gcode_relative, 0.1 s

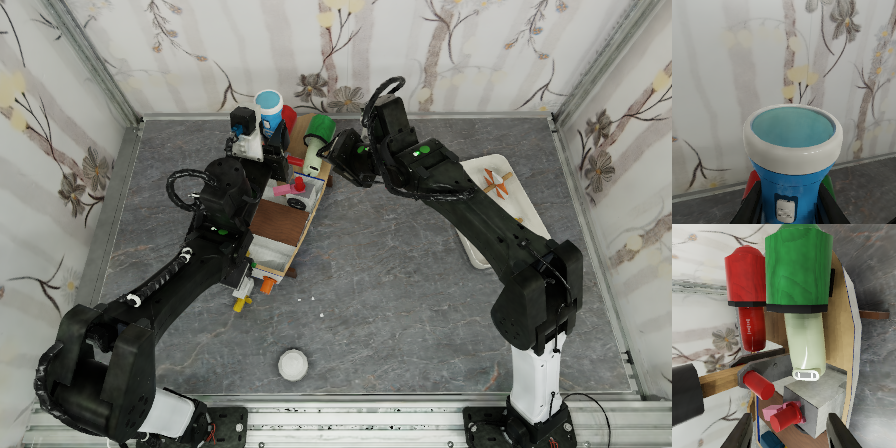R 469 46 204, 45 64 -63, -16 -64 -76, 47. L 483 151 292, 96 -28 3, -28 -96 -2, 37. Camera 2 36 858, 45 0 -89, 0 -100 0

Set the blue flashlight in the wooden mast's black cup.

T1 G91 G1 X0.0 Y0.0 Z0.0 A0.0 B0.0 C0.0 S47.4
T2 G91 G1 X0.0 Y0.0 Z0.0 A0.0 B0.0 C0.0 S51.4
